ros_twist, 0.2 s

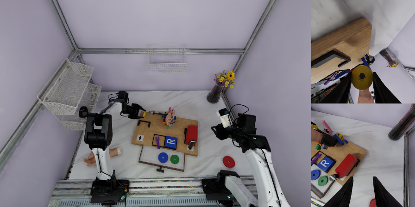R 254 -283 218, 68 23 -70, 31 -95 0, 41. L 428 138 103, 18 -75 -64, 81 -26 52, 46. Camera -119 71 883, 63 -2 -77, -2 -100 1

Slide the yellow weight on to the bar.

right_twist: {linear: {x: 0.000, y: 0.000, z: 0.000}, angular: {x: 0.00, y: 0.00, z: 0.00}}
right_gripper: {position: 0.042}
left_twist: {linear: {x: 0.036, y: -0.001, z: -0.009}, angular: {x: -0.07, y: 0.07, z: 0.06}}
left_gripper: {position: 0.039}
